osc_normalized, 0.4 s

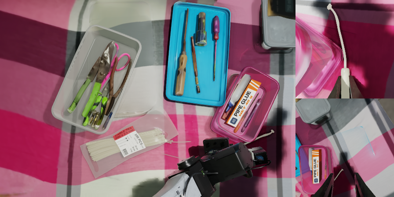R 316 -349 187, 33 -19 -92, -48 -87 1, 37. L 219 -192 16, 27 -50 -82, -96 -20 -20, 14. Camera 227 27 861, 15 0 -99, 2 -100 0

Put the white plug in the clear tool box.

[0.000, 0.000, 0.000, 0.000, 0.000, 0.000, 0.17, -0.041, 0.011, 0.153, -0.010, -0.005, -0.002, 1.00]
